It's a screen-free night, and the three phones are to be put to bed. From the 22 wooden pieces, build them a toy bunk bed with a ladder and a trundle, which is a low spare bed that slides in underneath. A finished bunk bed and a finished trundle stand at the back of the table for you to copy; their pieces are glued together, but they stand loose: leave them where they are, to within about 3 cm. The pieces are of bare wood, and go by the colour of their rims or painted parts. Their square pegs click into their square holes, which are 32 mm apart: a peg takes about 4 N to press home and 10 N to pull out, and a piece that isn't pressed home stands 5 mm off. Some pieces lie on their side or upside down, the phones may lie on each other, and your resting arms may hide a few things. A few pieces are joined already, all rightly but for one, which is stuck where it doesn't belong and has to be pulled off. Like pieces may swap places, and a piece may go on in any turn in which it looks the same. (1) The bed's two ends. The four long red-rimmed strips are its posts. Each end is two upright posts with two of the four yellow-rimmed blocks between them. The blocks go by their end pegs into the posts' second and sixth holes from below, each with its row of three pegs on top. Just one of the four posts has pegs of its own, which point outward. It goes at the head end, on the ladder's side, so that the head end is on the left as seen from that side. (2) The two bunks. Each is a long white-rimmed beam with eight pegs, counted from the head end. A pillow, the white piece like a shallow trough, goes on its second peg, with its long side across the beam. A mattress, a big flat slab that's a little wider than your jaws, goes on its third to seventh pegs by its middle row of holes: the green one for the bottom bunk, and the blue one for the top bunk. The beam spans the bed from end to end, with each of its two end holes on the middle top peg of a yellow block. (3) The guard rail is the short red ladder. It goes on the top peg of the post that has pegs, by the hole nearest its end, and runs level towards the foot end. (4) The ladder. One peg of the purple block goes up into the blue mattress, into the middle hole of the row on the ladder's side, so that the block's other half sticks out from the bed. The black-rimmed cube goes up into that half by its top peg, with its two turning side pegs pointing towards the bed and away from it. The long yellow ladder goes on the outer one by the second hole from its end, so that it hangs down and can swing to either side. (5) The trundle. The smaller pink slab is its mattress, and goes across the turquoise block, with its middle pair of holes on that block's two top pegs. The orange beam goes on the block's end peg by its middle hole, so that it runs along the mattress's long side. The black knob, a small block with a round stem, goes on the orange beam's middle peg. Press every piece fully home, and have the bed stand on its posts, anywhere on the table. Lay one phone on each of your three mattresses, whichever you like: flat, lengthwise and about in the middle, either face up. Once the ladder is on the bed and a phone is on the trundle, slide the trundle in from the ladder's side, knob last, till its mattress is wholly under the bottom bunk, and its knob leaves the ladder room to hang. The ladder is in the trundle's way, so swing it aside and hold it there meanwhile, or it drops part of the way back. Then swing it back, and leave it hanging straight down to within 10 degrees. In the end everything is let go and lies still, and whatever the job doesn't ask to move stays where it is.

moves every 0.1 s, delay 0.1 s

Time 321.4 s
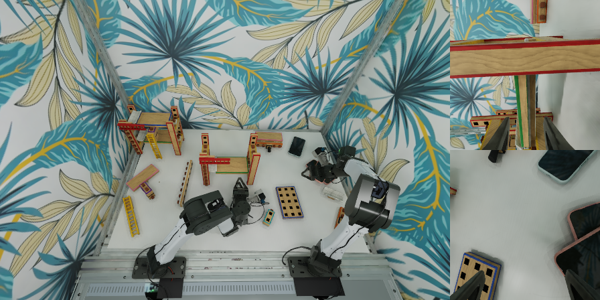C551 R613707377467585541594528520092 L523703365502500600497600500037

R537507513485538487500 L499497499
R538504512488539487500
R538502513490540487500
R537499513493540487500
